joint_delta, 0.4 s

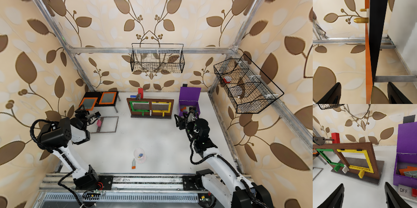R joints 11 59 25 21 -14 12, 340 -200 203, 88 42 -21, 36 -90 -26, 62. L joints 26 118 38 80 11 91, 449 488 121, 97 26 -1, -1 3 -100, 68. Camera -55 -54 801, 63 0 -78, 0 -100 0

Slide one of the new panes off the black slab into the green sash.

L489518526491479487501
